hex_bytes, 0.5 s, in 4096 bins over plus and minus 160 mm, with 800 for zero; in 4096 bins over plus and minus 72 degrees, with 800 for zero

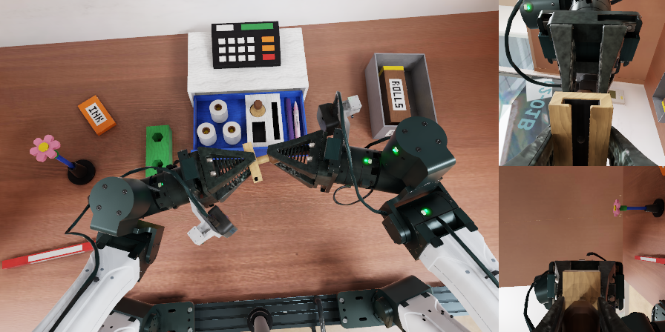R 40 461 178, -97 9 21, 9 100 -3, 20. L -2 466 163, 95 -14 28, 15 99 -1, 30. Camera 786, 0 95 32, 100 0 0

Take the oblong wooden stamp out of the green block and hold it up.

8037FF80280280B7FEFFF7EC7FB7EB7FF7F080A8B4
